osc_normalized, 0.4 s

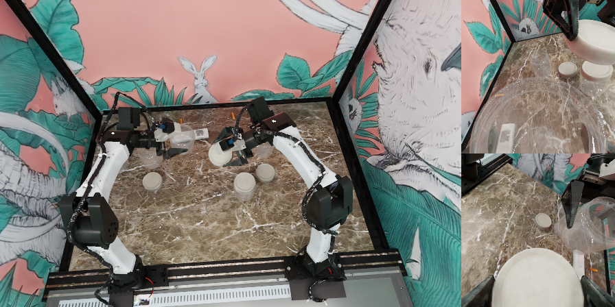R 335 -9 264, -8 84 -53, 88 31 36, 82. L 412 123 247, 22 -89 -41, -96 -13 -24, 84. Camera -82 -28 992, 49 -1 -87, -6 -100 -2

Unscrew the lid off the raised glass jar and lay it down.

[0.057, 0.373, -0.411, -0.256, 0.115, -0.586, -0.44, 0.243, 0.227, 0.172, -0.277, 0.140, 0.630, -0.44]
